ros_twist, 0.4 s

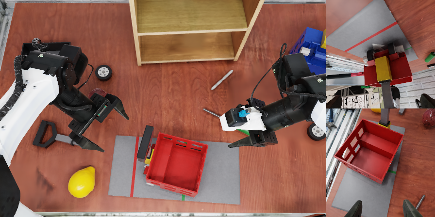R 231 -137 181, -12 70 -70, 98 18 1, 50. L 246 143 147, -28 -56 -78, 79 -59 14, 94. Camera 22 22 855, 37 0 -93, 0 -100 0

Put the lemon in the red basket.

right_twist: {linear: {x: 0.000, y: 0.000, z: 0.000}, angular: {x: 0.00, y: 0.00, z: 0.00}}
right_gripper: {position: 0.051}
left_twist: {linear: {x: -0.041, y: 0.072, z: -0.016}, angular: {x: 0.37, y: -0.37, z: -0.45}}
left_gripper: {position: 0.094}
